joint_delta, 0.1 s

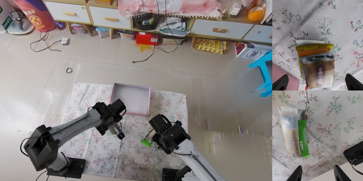R joints 40 74 62 -77 0 78, 153 -181 138, 0 0 -100, -61 -79 0, 54. L joints -42 102 71 -60 0 89, 229 102 63, -1 2 -100, -74 67 2, 93. Camera 70 -48 920, 41 3 -91, 10 -99 2

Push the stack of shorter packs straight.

R500500500500500500499 L499507490521500497501
